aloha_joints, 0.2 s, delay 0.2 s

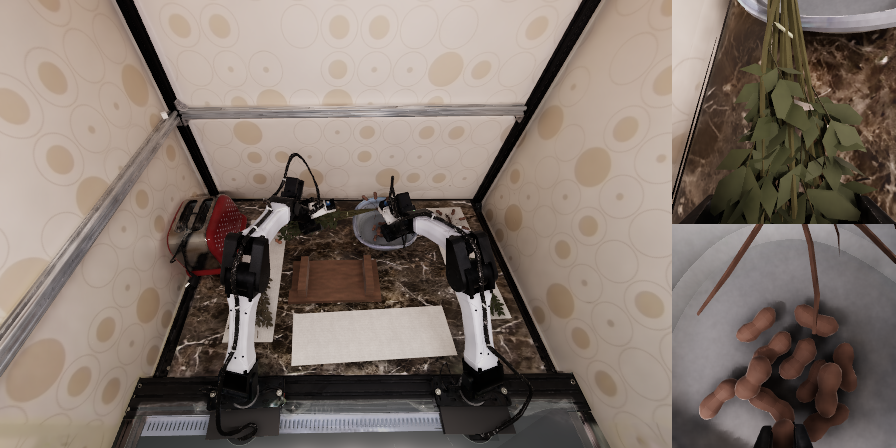R joints 17 132 101 -30 -3 -10, 534 -144 43, 46 19 -87, 44 -90 3, 12. L joints -14 129 108 -34 22 64, 545 126 116, 44 -47 -77, -90 -23 -37, 76. Camera -127 67 896, 64 -1 -77, -1 -100 0
[-0.253, 2.250, 1.889, -0.596, 0.382, 1.110, 0.80, 0.292, 2.299, 1.768, -0.528, -0.059, -0.178, 0.12]

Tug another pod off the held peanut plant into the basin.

[-0.253, 2.251, 1.895, -0.615, 0.377, 1.119, 0.39, 0.280, 2.342, 1.840, -0.550, -0.064, -0.138, 0.11]
